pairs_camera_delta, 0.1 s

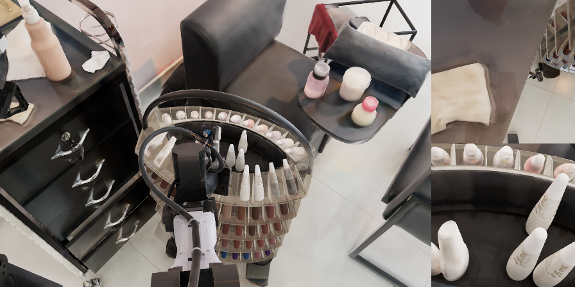R 1 40 834, 26 -36 90, 96 15 -22, 23. L -396 -82 678, 15 12 98, 95 28 -17, 92. Camera 1522, 0 -54 -84

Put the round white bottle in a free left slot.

R: position x=-22 y=-9 z=+0 rotation rx=+6.2 ry=+6.0 rz=+7.9 grip=-1 | L: position x=+0 y=+0 z=+0
